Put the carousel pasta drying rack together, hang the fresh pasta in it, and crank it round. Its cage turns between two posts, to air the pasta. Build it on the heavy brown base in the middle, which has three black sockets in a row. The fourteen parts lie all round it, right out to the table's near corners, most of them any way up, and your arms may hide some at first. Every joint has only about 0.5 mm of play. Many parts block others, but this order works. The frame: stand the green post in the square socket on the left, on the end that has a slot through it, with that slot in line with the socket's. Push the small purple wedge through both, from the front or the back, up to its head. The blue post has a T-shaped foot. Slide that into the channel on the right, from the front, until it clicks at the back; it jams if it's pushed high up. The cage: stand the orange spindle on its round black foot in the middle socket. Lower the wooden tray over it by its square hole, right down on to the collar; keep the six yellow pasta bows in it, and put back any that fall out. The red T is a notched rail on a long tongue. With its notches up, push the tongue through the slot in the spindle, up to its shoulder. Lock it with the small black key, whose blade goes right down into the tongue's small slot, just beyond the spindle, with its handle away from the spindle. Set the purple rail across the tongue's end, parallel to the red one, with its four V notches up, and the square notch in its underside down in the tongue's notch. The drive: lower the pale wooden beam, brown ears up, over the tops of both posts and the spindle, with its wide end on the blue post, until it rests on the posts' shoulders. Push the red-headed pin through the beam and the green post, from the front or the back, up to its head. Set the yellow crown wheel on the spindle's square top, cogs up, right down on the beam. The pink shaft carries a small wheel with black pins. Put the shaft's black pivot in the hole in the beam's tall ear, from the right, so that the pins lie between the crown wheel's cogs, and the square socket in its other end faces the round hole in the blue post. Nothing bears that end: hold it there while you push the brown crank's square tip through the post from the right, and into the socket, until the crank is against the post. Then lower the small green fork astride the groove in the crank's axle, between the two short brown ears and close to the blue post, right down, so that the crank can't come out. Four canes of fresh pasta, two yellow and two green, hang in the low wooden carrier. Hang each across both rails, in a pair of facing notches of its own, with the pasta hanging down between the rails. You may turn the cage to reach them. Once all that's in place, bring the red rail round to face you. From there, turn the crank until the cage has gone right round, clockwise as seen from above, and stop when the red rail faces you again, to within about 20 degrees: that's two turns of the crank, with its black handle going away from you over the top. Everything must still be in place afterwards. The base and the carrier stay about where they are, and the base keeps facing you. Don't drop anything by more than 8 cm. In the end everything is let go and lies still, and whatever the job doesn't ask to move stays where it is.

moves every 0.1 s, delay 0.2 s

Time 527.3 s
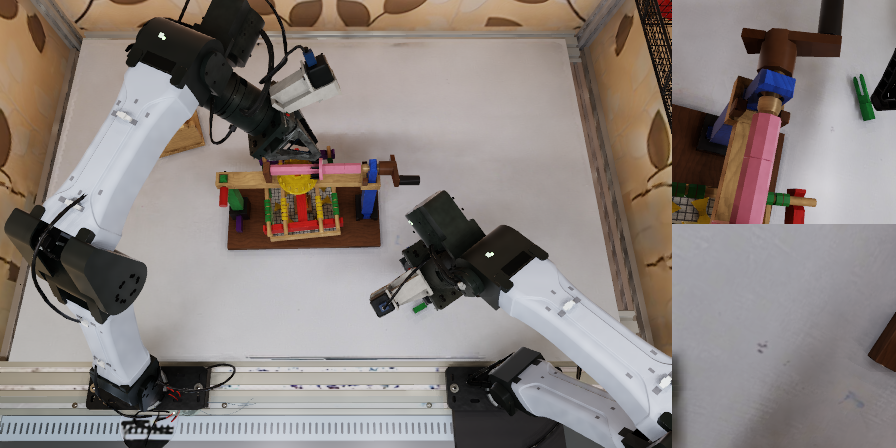C571 R534687291479597513450478584033 L495647330570570486518464408027

R535510489497507478500
R534508492498506479500
R533506493499505480500
R533506494500505481500
R533505494500504481500
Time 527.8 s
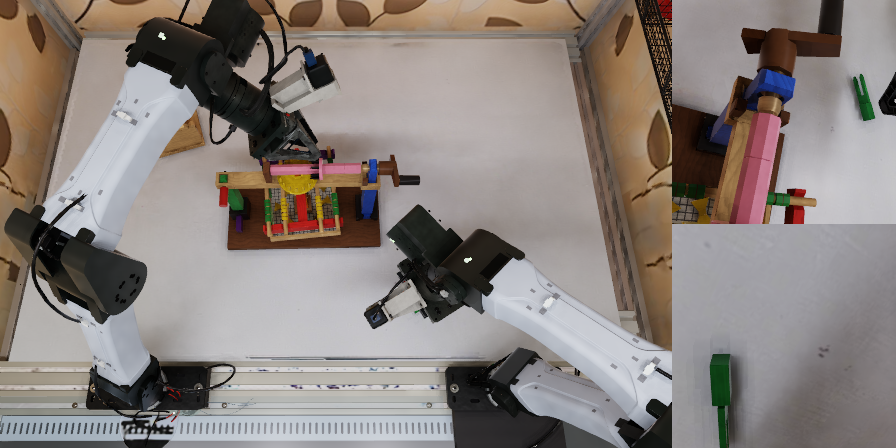C571 R535691286491599507450490586033 L495647330570570486518464408027

R533505494500504482500
R533504496500504483500
R532503499501503484500
R532502501502503485500
R531501502502502486500
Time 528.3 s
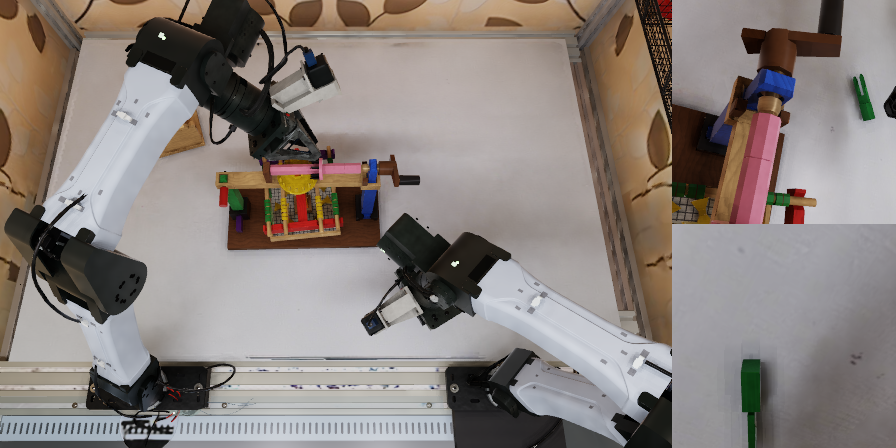C571 R536692283496600504450495587033 L495647330570570486518464408027

R530501502503502486500
R530501502502502486500
R528501502502502487500
R523501502502501490500
R517501503502501493500
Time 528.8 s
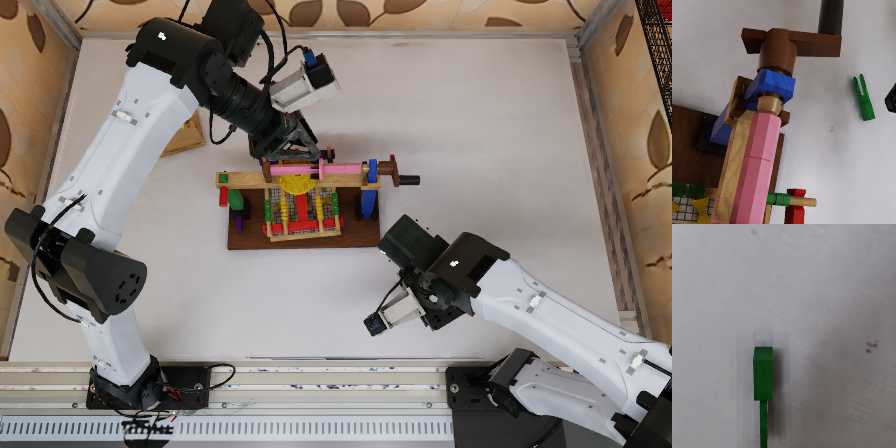C571 R539692283502600504451498587033 L495647330570570486518464408027

R511501502502500495500
R506501501501499497500
R503501500
hold
hold
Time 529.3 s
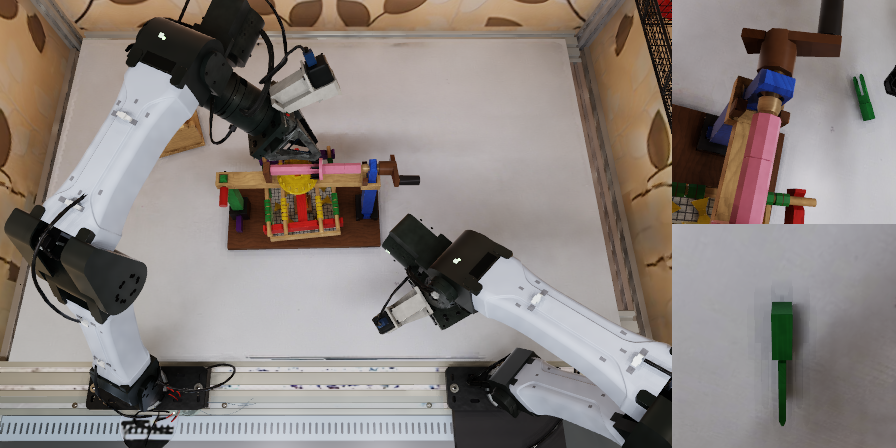C571 R544692284509599506452499588033 L495647330570570486518464408027

hold
R498499500
R498499500
R498499500
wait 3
R493508497500500501495
R488516494500500501495
R484526493
